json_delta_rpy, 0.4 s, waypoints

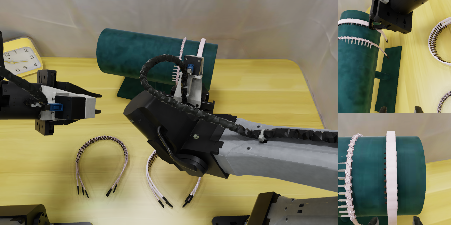R 274 -98 178, 92 -31 -26, -30 -95 5, 31. L 203 100 226, 31 -78 -54, -79 10 -60, 25. Camera -58 -21 592, 54 -4 -84, -4 -100 2

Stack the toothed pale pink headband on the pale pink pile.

{"right": {"position": {"x": 21.2, "y": -1.9, "z": -6.7}, "rotation": {"roll": 1.1, "pitch": 0.1, "yaw": 1.9}}, "left": {"position": {"x": 0.1, "y": 0.0, "z": 0.0}, "grip": 0.28}}
